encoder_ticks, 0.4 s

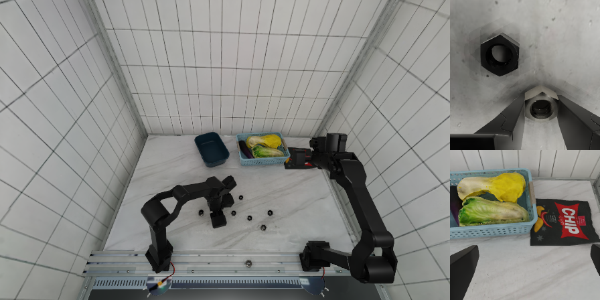R joints 0 69 75 -45 0 -1, 350 -304 292, 77 0 -64, 1 -100 1, 86. L joints -45 103 61 -51 0 29, 206 96 14, -3 2 -100, -96 -26 2, 19. Camera -143 68 880, 66 -2 -75, 0 -100 2
2050,2837,2905,1532,2049,2036,86,1534,3218,2746,1473,2049,2383,19

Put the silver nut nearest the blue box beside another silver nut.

2050,2837,2905,1532,2049,2036,86,1530,3202,2774,1429,2048,2383,37
